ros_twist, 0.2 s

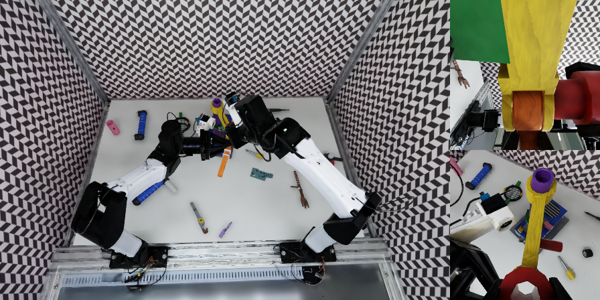R 334 -32 326, 60 36 -71, 53 -85 1, 42. L 302 -16 280, 0 -100 -2, 0 -2 100, 16. Camera -92 19 943, 49 -3 -87, -3 -100 2

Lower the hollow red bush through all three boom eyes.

right_twist: {linear: {x: -0.003, y: 0.004, z: -0.020}, angular: {x: 0.01, y: -0.08, z: 0.00}}
right_gripper: {position: 0.000}
left_twist: {linear: {x: 0.000, y: 0.000, z: 0.000}, angular: {x: 0.00, y: 0.00, z: 0.00}}
left_gripper: {position: 0.000}
